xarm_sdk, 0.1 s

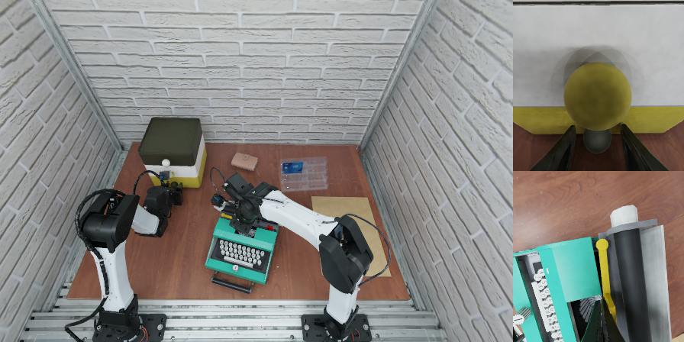R 289 -13 120, 22 23 -95, 90 -43 10, 0. L 494 269 39, 94 -2 -33, -2 -100 0, 53. Camera -124 -56 905, 63 -1 -78, 0 -100 1
right.set_servo_cartesian([288.5, -13.0, 119.9, 174.0, -17.5, 66.5])
right.set_gripper_position(0)
left.set_servo_cartesian([494.3, 269.2, 38.8, -179.2, -70.8, -2.0])
left.set_gripper_position(487)

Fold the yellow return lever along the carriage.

right.set_servo_cartesian([297.5, -16.2, 126.8, 170.0, -17.8, 76.6])
left.set_servo_cartesian([494.3, 269.0, 38.8, -179.2, -70.8, -2.0])
left.set_gripper_position(475)
